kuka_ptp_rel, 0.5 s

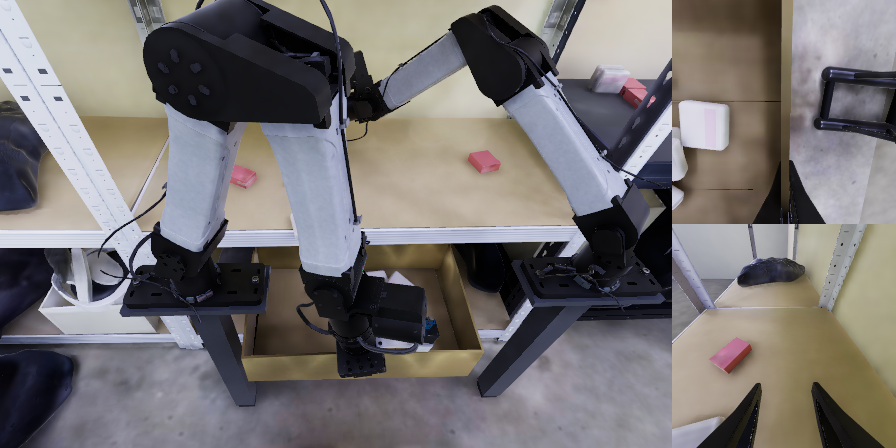R joints 43 144 100 17 -40 -21, 383 204 543, 4 93 -35, 100 -4 2, 53. L joints -109 112 31 4 -4 -19, -80 49 388, -1 -23 -97, -100 0 1, 5. Camera -319 124 961, 70 -5 -72, -4 -100 2

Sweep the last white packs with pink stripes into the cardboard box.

R: PTP_REL {A1 0.08, A2 2.28, A3 -0.50, A4 4.38, A5 -0.18, A6 0.95}
R: GRIP(52.8)
L: GRIP(0.0)
